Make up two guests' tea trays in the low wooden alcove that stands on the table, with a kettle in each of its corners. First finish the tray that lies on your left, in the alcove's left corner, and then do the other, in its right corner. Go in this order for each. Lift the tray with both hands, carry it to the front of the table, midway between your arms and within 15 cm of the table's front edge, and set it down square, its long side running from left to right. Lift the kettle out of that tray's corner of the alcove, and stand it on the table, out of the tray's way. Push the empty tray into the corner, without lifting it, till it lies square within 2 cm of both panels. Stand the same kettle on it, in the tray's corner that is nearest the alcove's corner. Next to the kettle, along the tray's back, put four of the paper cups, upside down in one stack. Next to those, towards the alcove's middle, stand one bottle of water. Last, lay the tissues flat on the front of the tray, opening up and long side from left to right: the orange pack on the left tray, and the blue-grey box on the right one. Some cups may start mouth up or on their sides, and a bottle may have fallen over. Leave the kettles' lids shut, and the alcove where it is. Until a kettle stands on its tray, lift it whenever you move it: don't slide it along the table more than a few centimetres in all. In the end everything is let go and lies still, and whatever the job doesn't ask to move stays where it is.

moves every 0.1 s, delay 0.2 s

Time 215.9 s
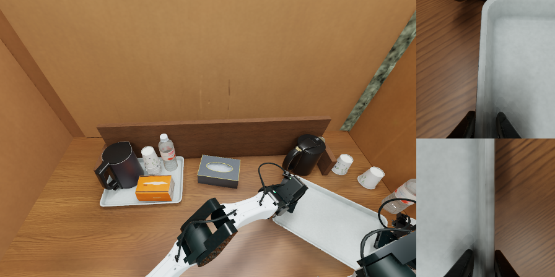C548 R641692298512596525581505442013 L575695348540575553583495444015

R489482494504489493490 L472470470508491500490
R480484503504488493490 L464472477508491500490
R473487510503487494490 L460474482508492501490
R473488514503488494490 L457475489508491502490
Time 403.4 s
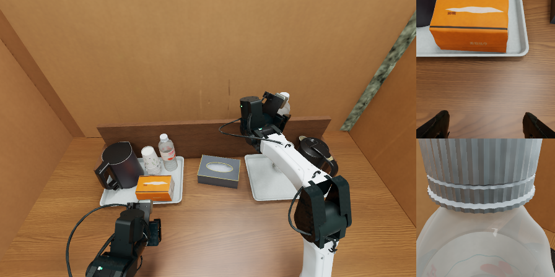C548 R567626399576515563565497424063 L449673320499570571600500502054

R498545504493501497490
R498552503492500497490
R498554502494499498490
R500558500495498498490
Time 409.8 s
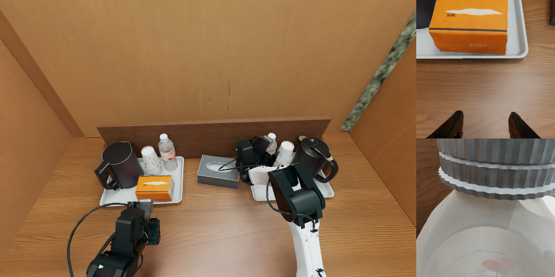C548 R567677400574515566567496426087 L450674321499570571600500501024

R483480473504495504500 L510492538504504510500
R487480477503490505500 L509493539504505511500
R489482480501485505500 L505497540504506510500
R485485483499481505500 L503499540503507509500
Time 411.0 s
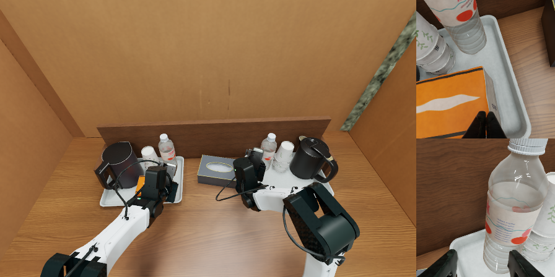C548 R548674382537527589592496462027 L459678360503568573596518479000

R493515481496476502500 L521510536500519496500
R493516480496475502500 L523512534500520495500
R490524480494474502500 L525515530500520494500
R489530479493474501500 L527517528500521493500
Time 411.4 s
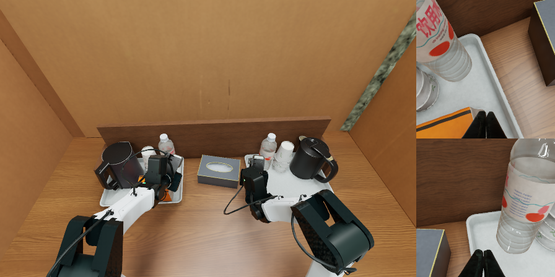C548 R546680377517533593599496484000 L464682372516569571592515464000

R490521484495480501500 L520510519500516494500
R488528486493480500500 L520511518500517493500
R488536489492480500500 L523512520501518491500
R493532489493484500500 L518510516501515493500
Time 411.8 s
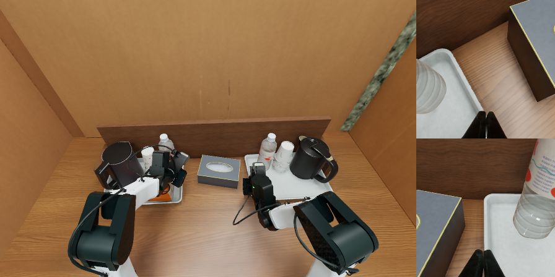C548 R543687373495538592600498506000 L471689380533569564585509448000

R491520498496487501500 L517512512500514493500
R489506509500490502500 L516508513501513493500
R489501516501492502500 L516508515501512492500
R491494518503493502500 L514509512501511493500
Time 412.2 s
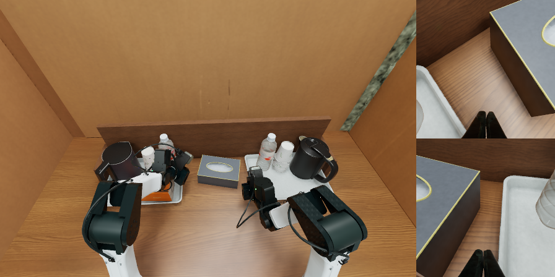C548 R541696372484545588598498519000 L477694384545567559578503437000

R494495515503495502500 L513505510501508495500
R497500510501496502500 L511502509502506496500
R498502508 L511500509502504497500
R499500507 L511501508502504498500
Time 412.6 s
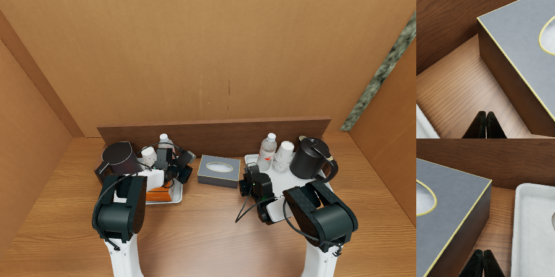C548 R538697377479543588597499523000 L480697387552566555573499432000

R499499507 L512502508501504498500
R500499507 L511502508501503498500
R500499508 L513502507501503498500
R500497506 L512502504501503498500
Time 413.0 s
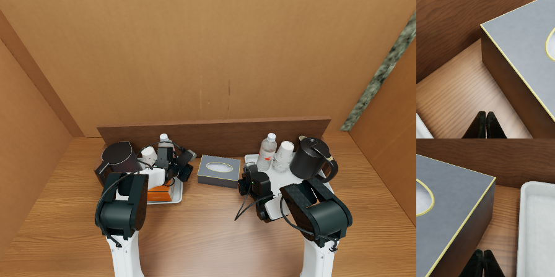C548 R537698379479544587597499524000 L480697390552565555573499432000

R501496504 L511501503501503498500
R502495502 L509501502501503498500
R502495502 L508501502500503498500
R502495502 L509501501500503498500
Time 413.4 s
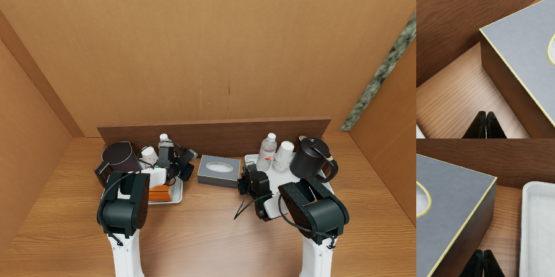C548 R537699380479544587597499524000 L481698390553564556573500431000

R501497501 L509501501500503498500
L507501500
L505500501
L502499501
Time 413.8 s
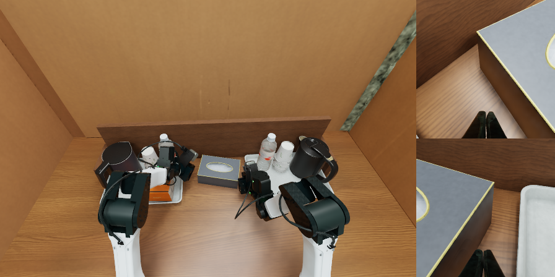C548 R537698381477543588597500525000 L483698390555564554571499430000

hold
hold
hold
R493501500499501499500 L508502501
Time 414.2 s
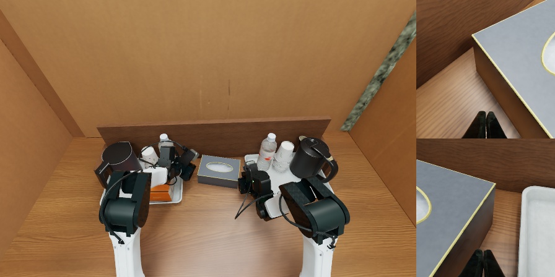C548 R537698381477542588597500525000 L483698391556563554571498429000

R486503501498502499500 L516503502499501500500
R479501501499499501500 L523502497498504499500
R473499498500495503500 L524500492498506497500
R471500495499492504500 L525499487497508495500
R461498494499488506500 L534497482497511493500
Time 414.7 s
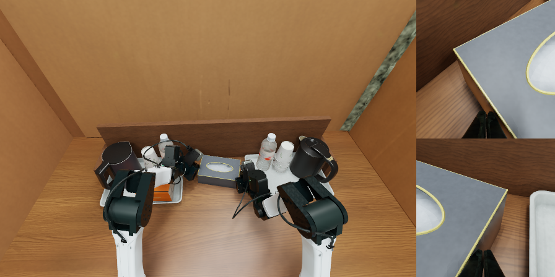C548 R534697381477542588597499526000 L488698391557563553569499427000

R461482495502488506500 L533483484499511493500
R461466497504488507500 L533469485501511492500
R462456496504488507500 L533457486502511492500
R462447496505488508500 L533444486503511492500
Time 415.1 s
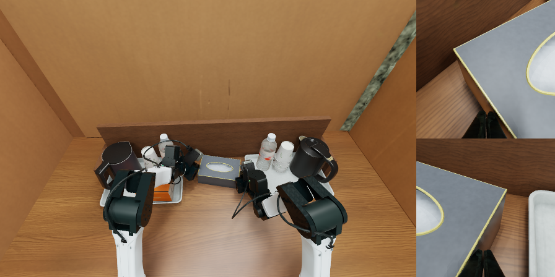C548 R534697381478543588597499525000 L488698391557563553569498427000

R467438496507488508500 L534434485505511492500
R467444498509488508500 L534438488507511492500
R472444497509488508500 L535437487508510492500
R481459485505488506500 L539452472504509493500
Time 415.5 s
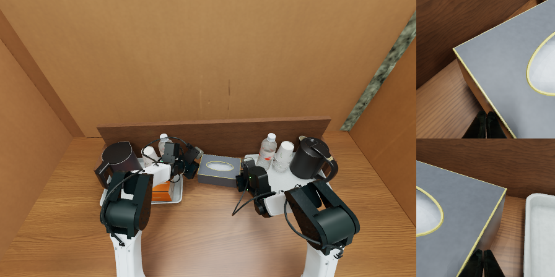C548 R535690380478544587597499525000 L488691390557564551569497428000

R489468474502487505500 L543463459502508493500
R487475473502487505500 L539471459501508493500
R487483469501485504500 L539476458500508493500
R487485466501483504500 L538476458500506494500
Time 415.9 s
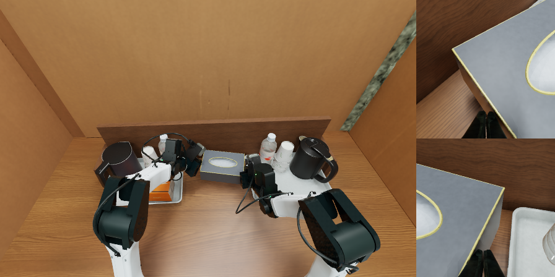C548 R539683378479542588597500523000 L492684386557563553569498428000

R491484463501483504500 L542473455501505494500
R493482464502483505500 L542469456503505494500
R494484465502482505500 L542470458503504494500
R495487466502481504500 L543473459502503494500
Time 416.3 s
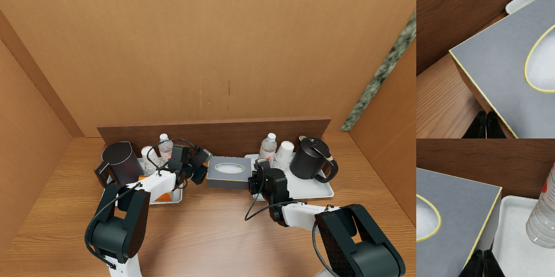C548 R546680369478543587597500525000 L500682375556564553570497428000

R496489468502481504500 L544475462501503494500
R497490470502480504500 L544476465501502493500
R498491473501480504500 L546474471502502493500
R498492474501479504500 L548472475503501493500
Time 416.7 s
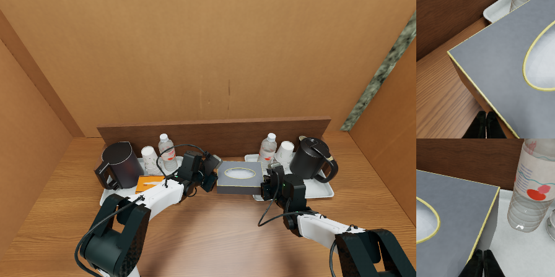C548 R556678362476542587596500527000 L509680366555564554571498430000

R499490479503479505500 L550476480502501493500
R499487483504479505500 L552479485502500494500
R499492488503479505500 L551480490502499494500
R500494493502478505500 L550485491501498495500
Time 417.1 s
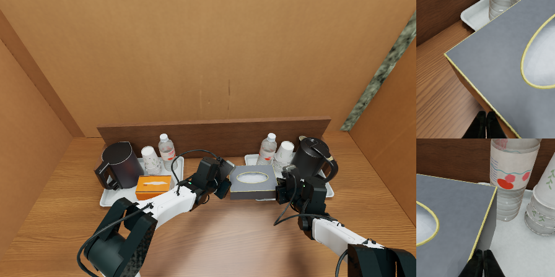C548 R569678359474543586596501528000 L521679359554564554572497431000

R499492499503477506500 L550486492500499495500
R500491501504478506500 L551485493501499495500
R499490504506478506500 L550484498502499494500
R498490507506479506500 L550485501502499494500
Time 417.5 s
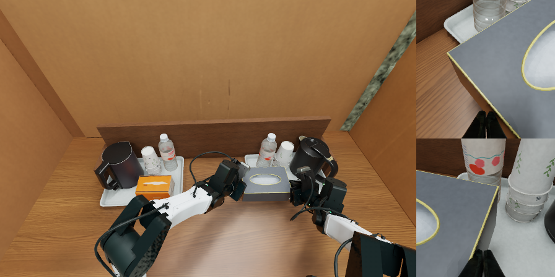C548 R579680358471545584595503531000 L532680359552565556575498434000

R495493512506479506500 L547487506501499494500
R493494516506479507500 L546488509501500494500
R491498519505480507500 L544490511502500494500
R490501519504480507500 L544491511502500494500
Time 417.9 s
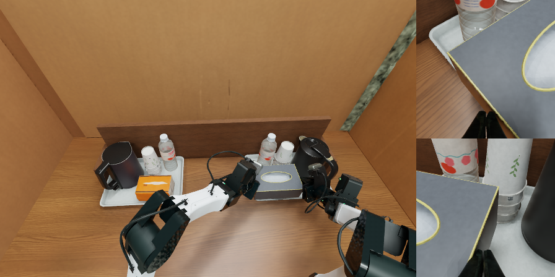C548 R592681364467544584593502536000 L545682362548565558578498438000

R485509514505482507500 L539497507503501494500
R480515510506483506500 L536501503503502493500
R472522499503484508500 L525510495502503494500
R466525491500485509500 L519514490501504495500
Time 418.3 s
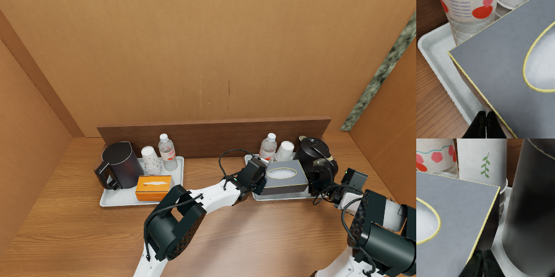C548 R598686370463543583592501540000 L551689368546565560580498441000

R463521488500485510500 L516512486500505496500
R462523486499486510500 L514515484499505497500
R462526484498487510500 L514517483499505497500
R470518489499490508500 L505513491499503499500
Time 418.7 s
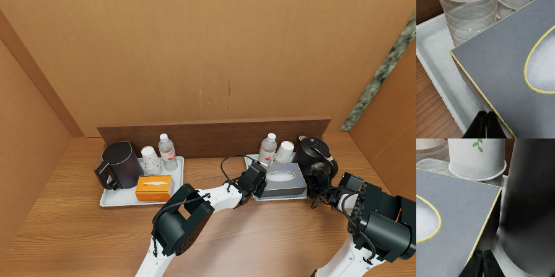C548 R599694371462543582591501541000 L552696369546565561581498442000

R476510493499491507500 L495511496498501501500
R476508493498492507500 L494511497
R483507496498494505500 L489515499498499503500
R489506498498496503500 L483518501498497504500
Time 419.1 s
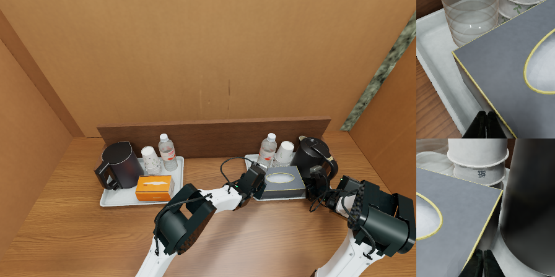C548 R599696371462542583591500541000 L552697369546563562581498442000

R490506499498496503500 L483518501498497504500
R493505500499497503500 L482518500497497505500
R497504501499498502500 L480517501498496506500
R499503501 L481511503499496504500
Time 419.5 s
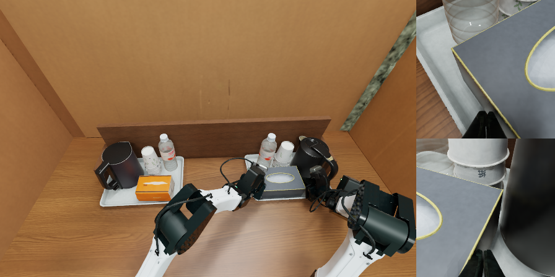C548 R599696371462542583591500542000 L552698369546564562581498442000

R500502501 L481508503500496504500
R500501501498499501500 L482503504501496503500
R502501501 L482499506502496503500
R502501500 L483498506502496502500
